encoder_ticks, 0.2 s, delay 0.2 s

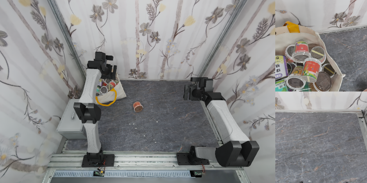R joints -1 73 71 -40 0 0, 341 -310 233, 74 -2 -67, -2 -100 1, 74. L joints -4 120 137 -67 8 4, 488 255 268, 63 -17 -75, -20 -98 5, 74. Camera -147 72 882, 64 -3 -77, -2 -100 2
2039,2877,2854,1594,2053,2045,74,2006,3409,3602,1289,2134,2097,74

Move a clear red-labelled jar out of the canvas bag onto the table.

2039,2877,2854,1594,2053,2045,74,2061,3453,3607,1283,2204,2242,74
